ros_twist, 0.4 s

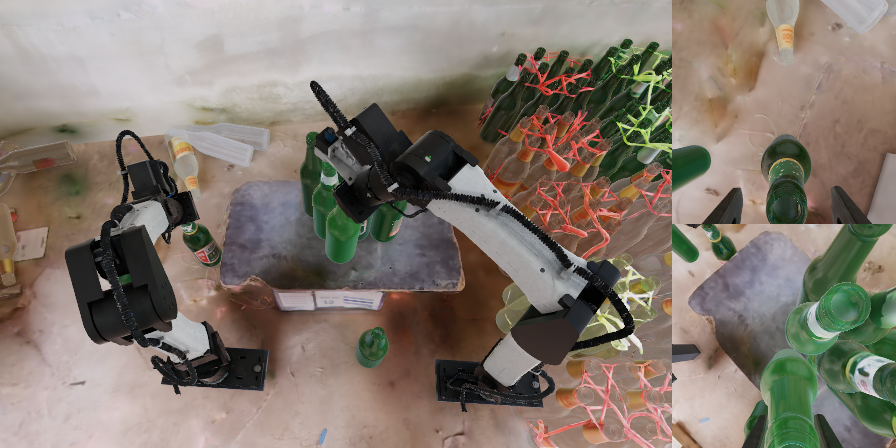R 264 25 264, 31 38 -87, 76 -65 -1, 28. L 337 424 41, 48 19 -86, 39 -92 1, 56. Camera -99 26 871, 45 2 -89, 6 -100 0

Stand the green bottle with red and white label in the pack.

right_twist: {linear: {x: 0.005, y: 0.005, z: -0.005}, angular: {x: -0.01, y: 0.01, z: -0.01}}
right_gripper: {position: 0.000}
left_twist: {linear: {x: -0.010, y: -0.002, z: -0.048}, angular: {x: -0.06, y: 0.11, z: 0.00}}
left_gripper: {position: 0.056}
